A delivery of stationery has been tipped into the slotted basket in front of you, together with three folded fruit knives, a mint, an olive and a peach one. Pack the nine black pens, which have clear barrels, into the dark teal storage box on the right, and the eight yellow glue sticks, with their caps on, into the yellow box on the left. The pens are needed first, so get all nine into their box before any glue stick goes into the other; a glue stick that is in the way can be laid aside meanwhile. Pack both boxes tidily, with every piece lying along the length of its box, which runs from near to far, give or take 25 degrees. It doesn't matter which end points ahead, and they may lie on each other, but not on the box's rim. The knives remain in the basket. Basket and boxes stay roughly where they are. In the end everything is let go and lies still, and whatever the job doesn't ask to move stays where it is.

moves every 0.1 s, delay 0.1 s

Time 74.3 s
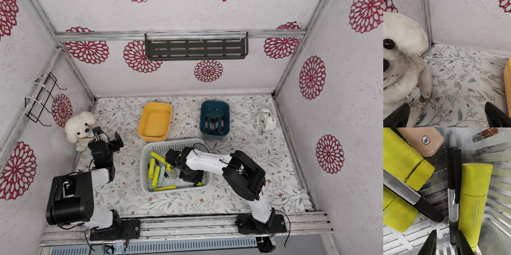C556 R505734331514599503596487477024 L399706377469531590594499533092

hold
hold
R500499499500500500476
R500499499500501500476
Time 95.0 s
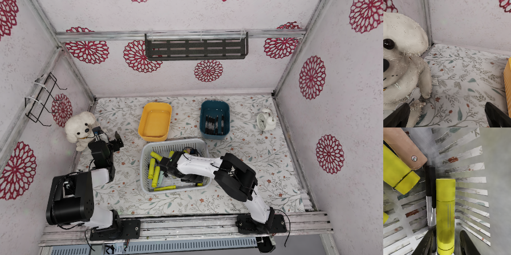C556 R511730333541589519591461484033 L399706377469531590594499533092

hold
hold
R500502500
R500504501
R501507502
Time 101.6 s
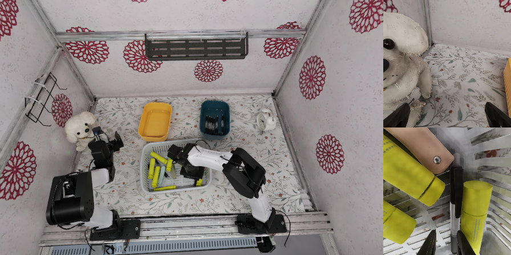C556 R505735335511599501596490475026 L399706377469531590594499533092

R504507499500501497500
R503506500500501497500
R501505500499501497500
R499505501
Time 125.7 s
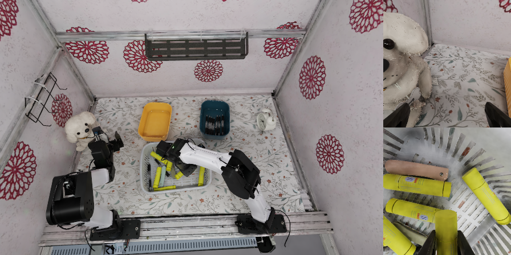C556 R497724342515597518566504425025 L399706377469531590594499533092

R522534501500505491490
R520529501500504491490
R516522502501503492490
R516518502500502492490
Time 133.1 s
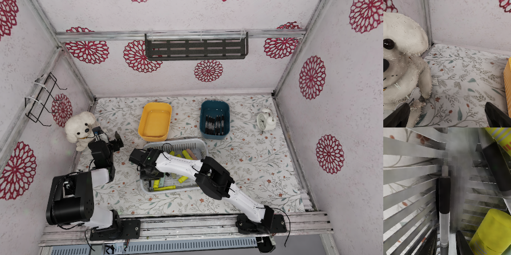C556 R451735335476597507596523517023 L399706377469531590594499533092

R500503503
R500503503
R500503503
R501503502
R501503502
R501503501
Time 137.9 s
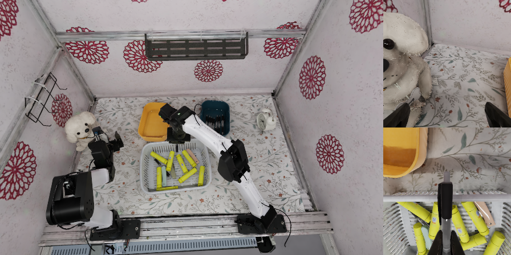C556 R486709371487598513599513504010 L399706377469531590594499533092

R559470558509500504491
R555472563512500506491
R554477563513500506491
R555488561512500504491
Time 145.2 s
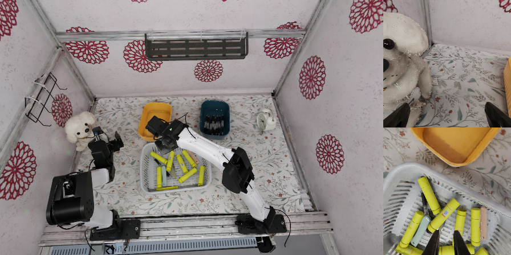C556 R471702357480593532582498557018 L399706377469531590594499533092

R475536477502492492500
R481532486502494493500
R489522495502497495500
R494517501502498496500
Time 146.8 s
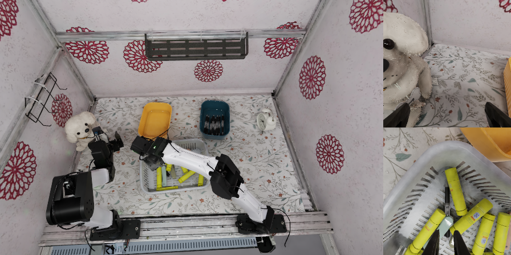C556 R461713347484593532575490566018 L399706377469531590594499533092

R500498500
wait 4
R497507503500499502500
R491514506500498504500
R493525508499498503500
R496535509497499501500
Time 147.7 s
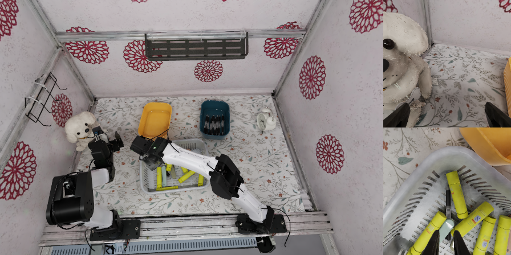C556 R460713348481592533574491566018 L399706377469531590594499533092

R498540508496499500500
R500541509496500499500
R502537509496500499500
R502532508497500499500
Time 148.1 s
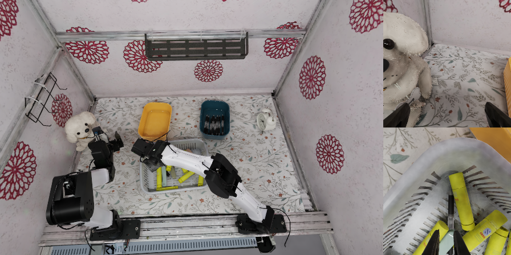C556 R459722349482593532573491567018 L399706377469531590594499533092

R502525506497500499500
R503521504497500499500
R504517502497500499500
R504513502
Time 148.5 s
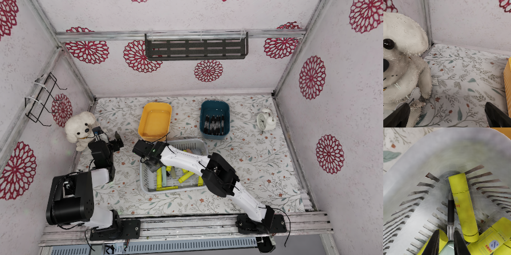C556 R459727350483593531573491568018 L399706377469531590594499533092

R504512502
R505513502497501499500
R505513502497501499500
R505513502497501499500
R505512501
R503508500
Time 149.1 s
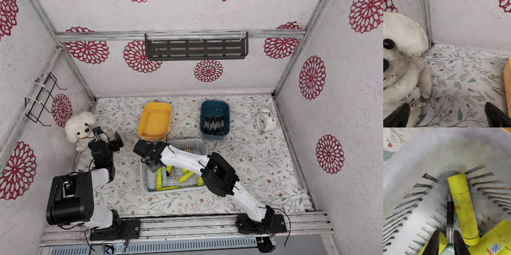C556 R459728351483594530573492567018 L399706377469531590594499533092

R500503499
hold
R499499500
hold
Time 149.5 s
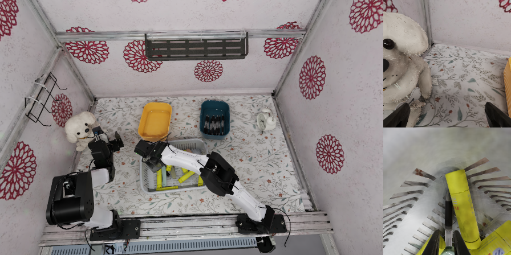C556 R460730351484594529574492567018 L399706377469531590594499533092

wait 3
R499500501
R498502502501500501500
R497504503
R498507504
R499509504
R500511504
R501512504
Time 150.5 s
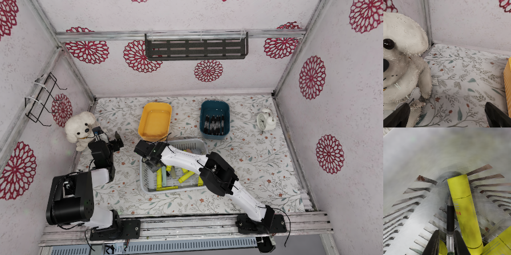C556 R458731352482594530574493567018 L399706377469531590594499533092

R501511504
R502510504
R502510504
R502509503
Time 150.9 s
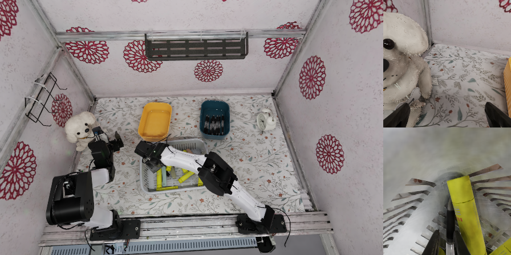C556 R458734352482594530574493567018 L399706377469531590594499533092

R502508503
R502507502
R502506502
R502504502
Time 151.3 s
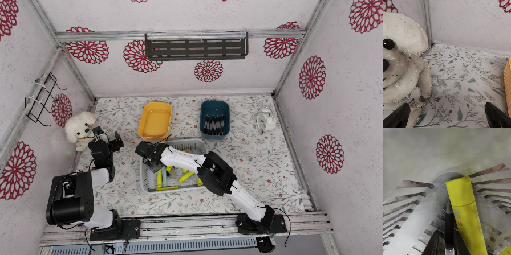C556 R458735353482594530574493567018 L399706377469531590594499533092

R502504502
R502504501
R502504501
R503503501
R503503501
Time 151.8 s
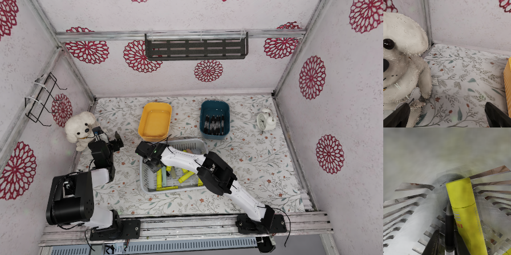C556 R458736353482594530574493567018 L399706377469531590594499533092

R503503500
R503502500
R503502500
R503502500
R503502500
R502502500
R502502500
R502502500
R502502500
R502502500
R502502500499500499482
R502502500499500499482
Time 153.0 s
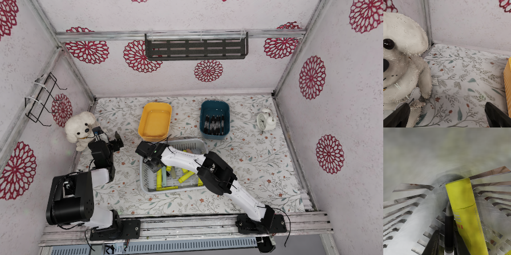C556 R458736353482594530574493567014 L399706377469531590594499533092

R502502499499500499491
R501502498499500499491
R501501498499500499491
R501501498
R500501498
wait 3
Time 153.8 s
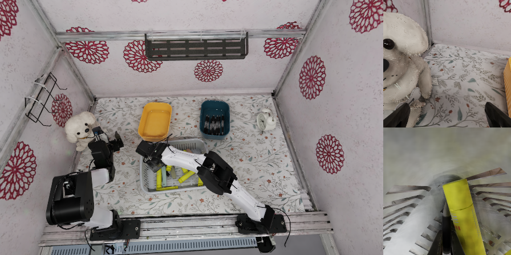C556 R459736354482594530574493567010 L399706377469531590594499533092

hold
R509500491494500493491
R519499483488500487491
R520498482486500486491
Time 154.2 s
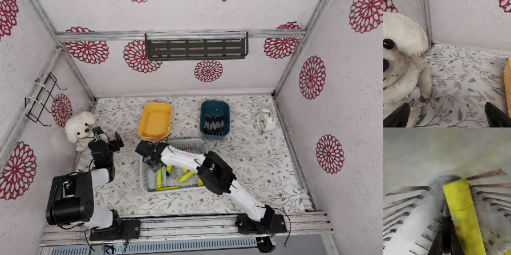C556 R459736354484595529574492567010 L399706377469531590594499533092

R520497482487500488491
R519495483489500489491
R520494483490500490491
R511483489493500494491
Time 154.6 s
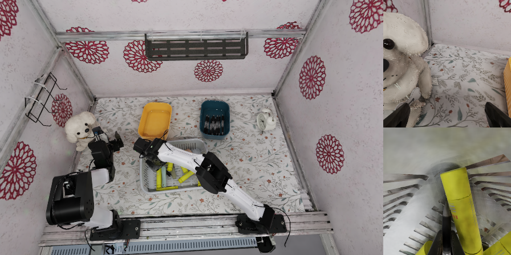C556 R461734352493597521573491568010 L399706377469531590594499533092

R502473494497500499491
R500461496500500503491
R499448497503500507491
R494438500505499511491
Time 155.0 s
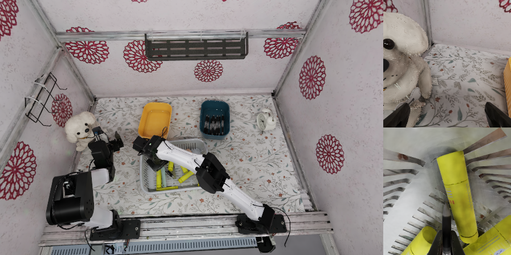C556 R464732350499599516573490568010 L399706377469531590594499533092

R488426501507499514491
R486427502508499515491
R486433503508499515491
R489446501507499513491
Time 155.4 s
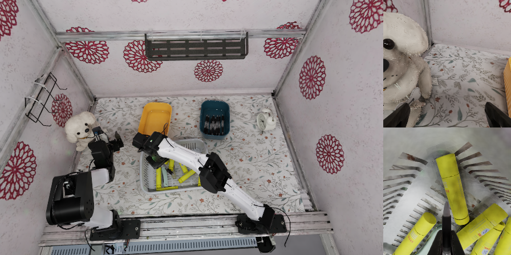C556 R464724350496599517573491568010 L399706377469531590594499533092

R489455501506499511491
R489461502506499511491
R489463502506499510491
R489464502506499510491
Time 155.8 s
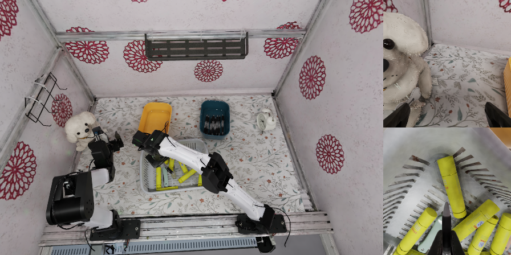C556 R464721350495598517573492568010 L399706377469531590594499533092

R489463502506499510491
R489465502505499510491
R491472501504500508491
R493483501503500505491
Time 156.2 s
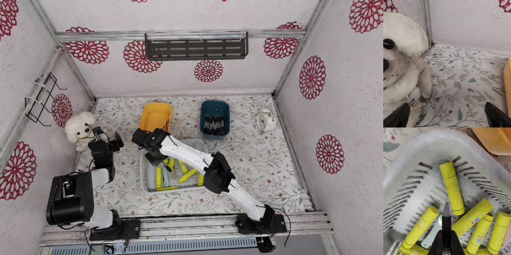C556 R463714350489597520573494568010 L399706377469531590594499533092

R496495500
R498500501
hold
hold
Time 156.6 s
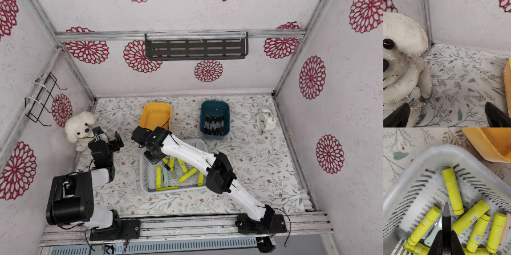C556 R462711351486597522573495568010 L399706377469531590594499533092

hold
R506498509501502501491
R513496517501505502491
R528492528501509502491
R543487539501512501491
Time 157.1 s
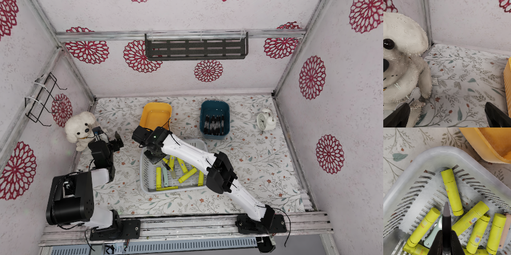C556 R463711352486596522574496567010 L399706377469531590594499533092

R556484550502516502491
R562484554502517502491
R565489554502518501491
R565492554501518501491
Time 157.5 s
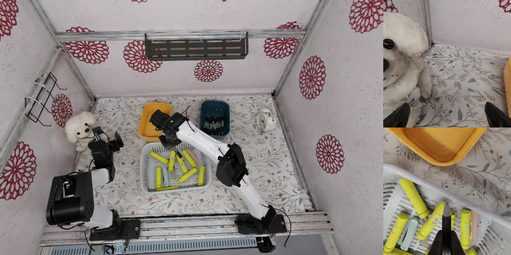C556 R480706369488596526585496552010 L399706377469531590594499533092

R565498552500517500491
R566502550500517500491
R564503552501517500491
R561505555502517501491
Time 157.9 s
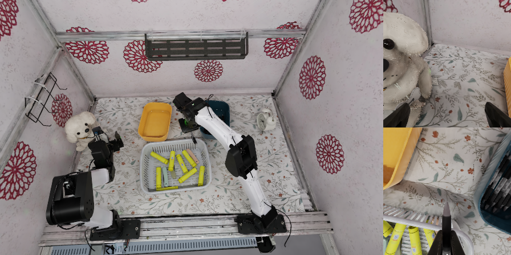C556 R501704387493595530595497532010 L399706377469531590594499533092

R558507562505517503491
R558517566506517503491
R558527558504517502491
R557529551504516502491
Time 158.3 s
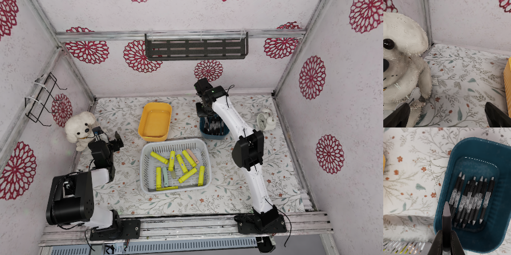C556 R520701408495592539599500513010 L399706377469531590594499533092

R546533539502515502491
R536535532501514502491
R520548518497511500491
R509559507493509499491
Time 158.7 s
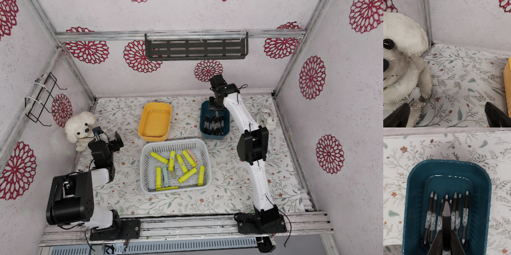C556 R535707420499590543600503497010 L399706377469531590594499533092

R502557508494506498491
R500555513497504499491
R502554509497503498491
R504551502496502498491
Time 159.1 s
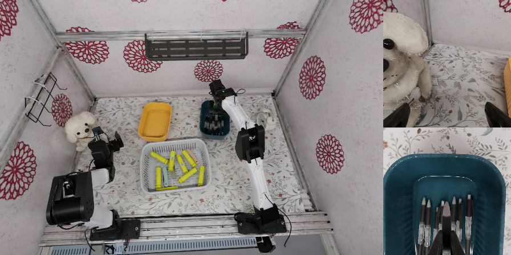C556 R536719422500592539600503493010 L399706377469531590594499533092

R505547496495502497491
R506544494494502497491
R505535495495502497491
R505530496496502498491
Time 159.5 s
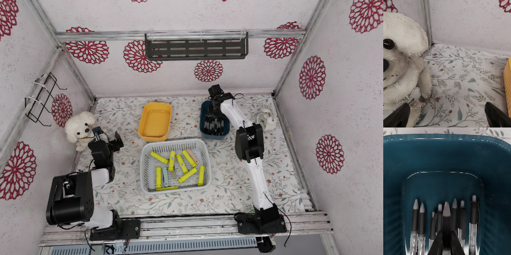C556 R536727422501593537600502492010 L399706377469531590594499533092

R505529496496502498491
R505527495496502497491
R504524496496501498514
R505522497496501498508
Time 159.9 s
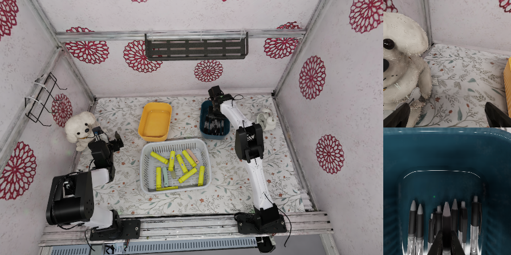C556 R536728422501593537600502492010 L399706377469531590594499533092

R505522496496501498506
R504522495496501498500
R503517495497501498500
R502509498
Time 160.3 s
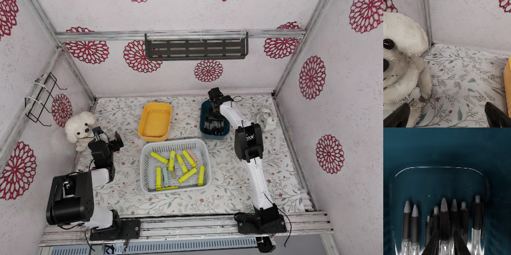C556 R537733421503594535600500491018 L399706377469531590594499533092

hold
hold
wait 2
R502492491496500499500 L505515487490495497500
R505484481491500497500 L510530475480489495500
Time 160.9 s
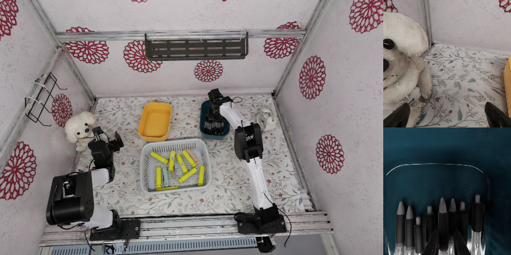C556 R537734421504594534600499491018 L399707377469531590594499533092

R503462486495500498500 L526527466476488493492
R500442494502499500500 L537520462476487493492
R498430500508498501500 L550507463478489492488
R497423500511496502500 L556500464479489492492
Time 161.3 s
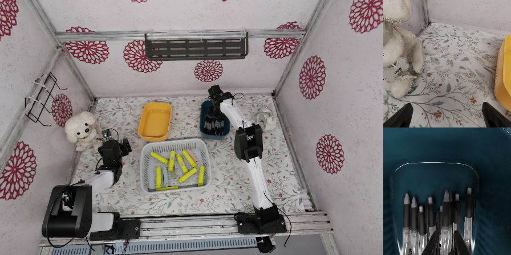C556 R538727419505595532600498491018 L412711370469549581593498536083

R500413502517494503500 L561499463477489492488
R502405504522493504500 L560502460475489493492
R517419477519492502516 L559506458473489495489
R530439452514491501516 L557512456472489496493
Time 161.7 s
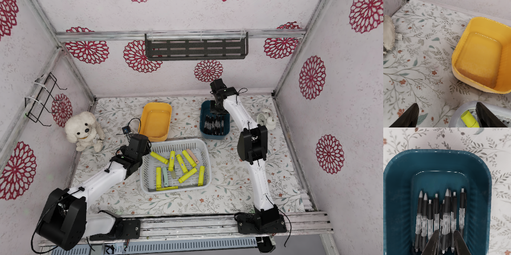C556 R538711418502591541600500494021 L440706366478565573593492535069

R542458433509491500528 L555515455471490498489
R544460435511491501520 L555514455471490499492
R541461440513491502529 L556514458472492499488
R537464439513490502520 L557514460473493499492
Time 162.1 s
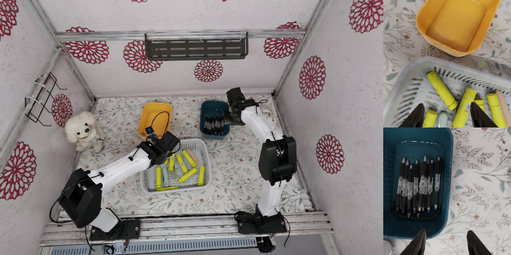C556 R553703394502591542600498498054 L466707358483582555592494538055

R533466446513491502525 L548514465477494500491
R530468452513492501515 L541513470480495501495
R523473465512494501516 L527511476484496502495
R518478472510495501509 L517509481487496503500
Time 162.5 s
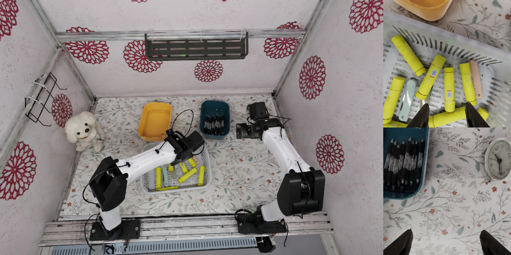C556 R568697375501587549600498501083 L488710353488591539591494540044

R509482484508495501507 L504507485491497504500
R504485490507495502500 L497505488493498505500
R499486496506495502500 L493505490495498505500
R497487498505496502500 L492504491496498505500
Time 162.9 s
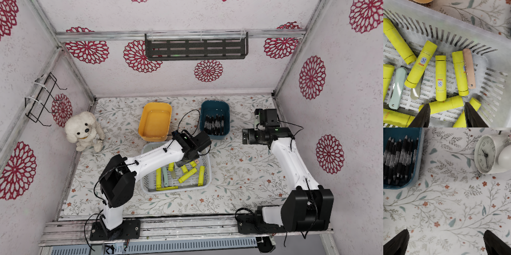C556 R573695369501585552600498502090 L493711350490594533591495542042

R496486499505496501500 L493504492496499505500
R496486500505497501500 L492504493496499506500
R496486500505497501500 L492504493496499506500
R497486500505497501500 L493504494497499505500
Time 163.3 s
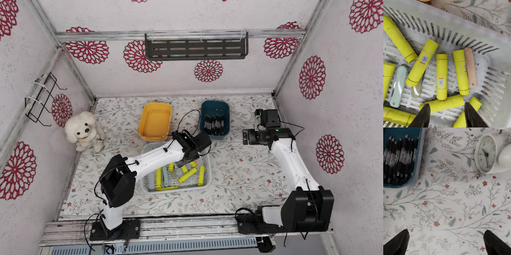C556 R573695369500585552600499502090 L493711350489594532590496543042

R497487500505497501500 L494502495498500504500
R498491500504498501500 L496500497
R499495501 L498500500
hold
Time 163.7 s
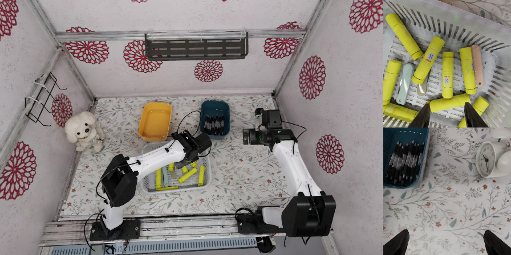C556 R572692368498583556600499505090 L491712348485594529590501543042

hold
hold
hold
hold
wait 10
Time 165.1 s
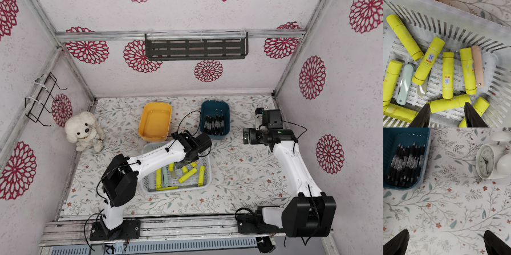C556 R572691369497582556600500505090 L491712348485594530590501543042

hold
L505510505501500497500
L510519510502501495500
L505534509501501496500
L498546505498501500500
L493545503497501501500
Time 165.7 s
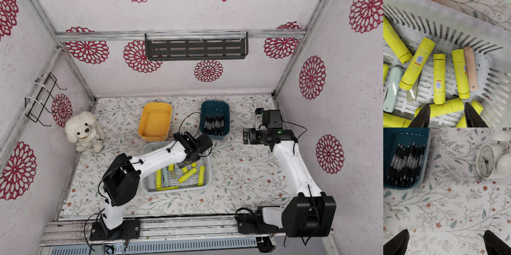C556 R572691369497583556600500505090 L494717350488594532591497542042

L494538504
L496529503
L498524503
L497524503498501499500
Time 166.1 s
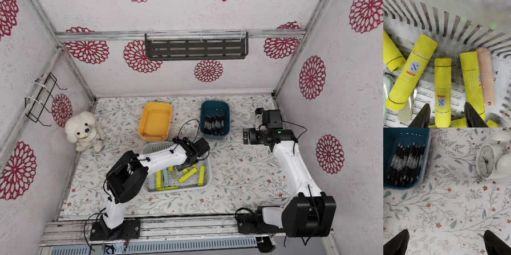C556 R572691369497583556600500505090 L492728352487594531591498542042

L494525502497501500500
L492524500496500501500
L491522498496500502500
L493517497496500501500
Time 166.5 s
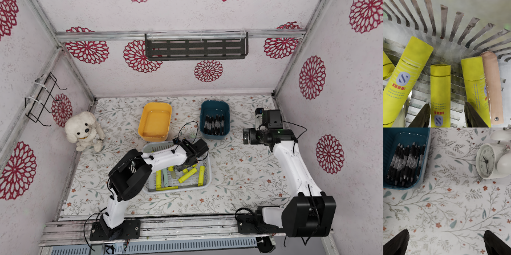C556 R572692369497583556600500505090 L491733354487594532591498542042

L493513495496501501500
L493510495496501501500
L493508494497501501500
L493508494497500501500
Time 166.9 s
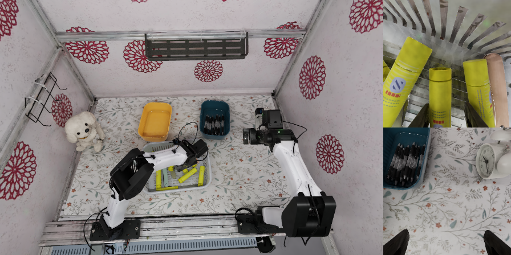C556 R572692369497583556600500505090 L491735354486594531591499542042

L494508494496500501500
L494507494497500500500
L495506495497500500500
L496505496
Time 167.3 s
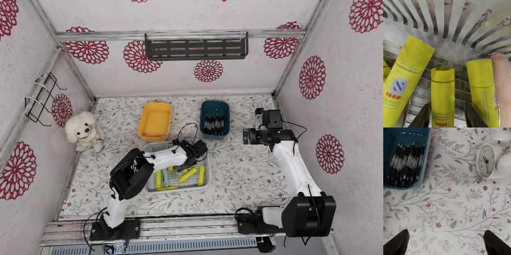C556 R572692369497583556600500505090 L490736354486594531591500542042

L497503497
L497503497
L497503497498500500471
L497503497498500500471
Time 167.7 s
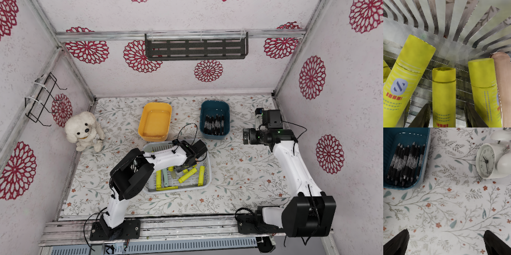C556 R572692369497583556600500505090 L489737353485594530591501542036

L501503497498500499485
L502503498499500498491
L502503498499500498491
L502502498499500498491
